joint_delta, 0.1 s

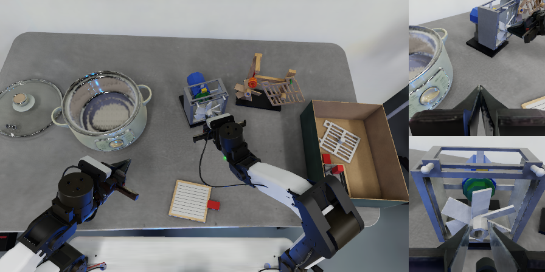R joints 34 100 49 29 12 5, 433 -72 106, 86 31 -41, 33 -94 -2, 22. L joints -31 40 28 -14 -2 0, 251 156 175, 78 -43 -45, -49 -87 0, 0. Camera 15 -4 852, 42 -6 -90, -1 -100 6

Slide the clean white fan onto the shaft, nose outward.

R499501499514498495478
